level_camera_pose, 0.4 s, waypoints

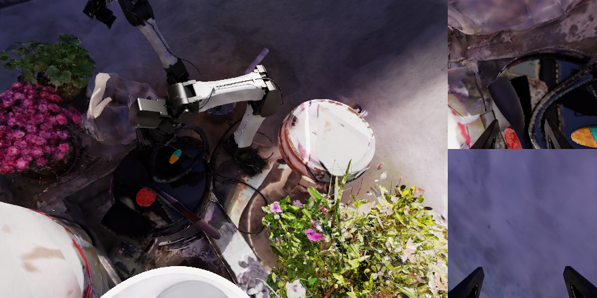R -621 810 1131, -38 88 29, 86 45 -24, 86. L -240 681 356, -58 82 -5, 73 54 41, 51. Camera 943, 0 89 45, 100 0 0
R345703533462588529586545476086 L440670339442582495573554541051

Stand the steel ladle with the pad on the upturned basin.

R345703533462588529586545477085 L439678382453580536588543518052
